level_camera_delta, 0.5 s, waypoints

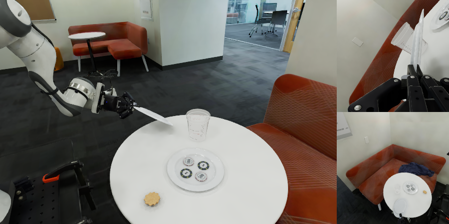R -154 415 751, 93 0 -37, -22 81 -55, 4. Camera 509, -2 51 86, 100 5 0

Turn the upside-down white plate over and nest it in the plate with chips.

R523468414407490549496
